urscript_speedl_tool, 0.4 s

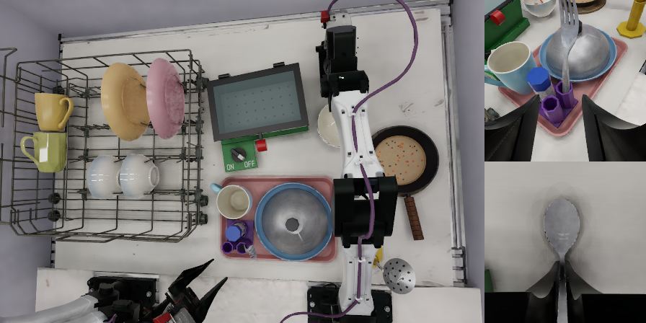R 72 855 314, -5 79 61, 100 0 8, 6. L -204 725 -195, 78 11 62, 61 11 -78, 45. Camera 876, -19 98 8, 98 19 0

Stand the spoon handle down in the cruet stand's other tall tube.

speedl(in_tool([0.107, -0.035, -0.063, 0.01, 0.11, 0.00]), a=5) # right
rq_move(255) # right
speedl(in_tool([0.000, 0.000, 0.000, 0.00, 0.00, 0.00]), a=5) # left
rq_move(124) # left
